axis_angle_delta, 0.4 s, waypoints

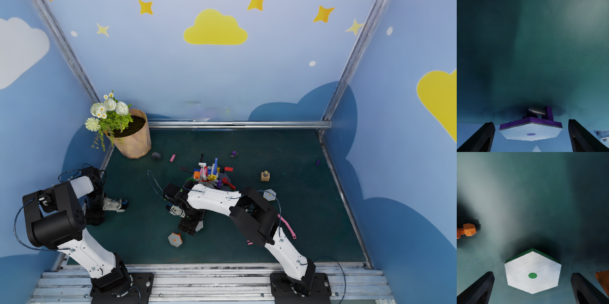R 212 73 31, 0 1 -100, 92 -39 0, 78. L 250 490 21, -8 36 -93, -96 -27 -2, 78. Camera -122 -54 889, 63 0 -77, 0 -100 0

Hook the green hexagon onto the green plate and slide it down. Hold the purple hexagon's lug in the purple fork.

right position: 0.0 -0.1 -0.5; rotation: -0.68 0.73 0.03 0.5; gripper: 7.8
left position: -0.1 0.1 -0.1; rotation: 0.90 0.43 0.02 0.4; gripper: 7.8
